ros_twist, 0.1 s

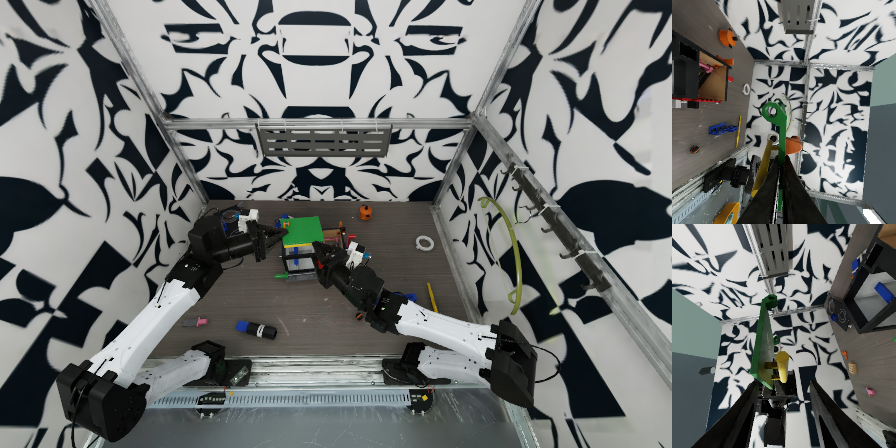R 243 -2 318, 75 66 0, -10 12 -99, 52. L 282 88 350, 46 -88 -14, 7 -12 99, 6. Camera -129 -46 891, 63 -2 -77, -1 -100 1

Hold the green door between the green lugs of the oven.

right_twist: {linear: {x: 0.025, y: 0.024, z: -0.011}, angular: {x: 0.00, y: 0.00, z: 0.00}}
right_gripper: {position: 0.052}
left_twist: {linear: {x: 0.005, y: 0.010, z: 0.001}, angular: {x: 0.00, y: 0.00, z: 0.07}}
left_gripper: {position: 0.000}
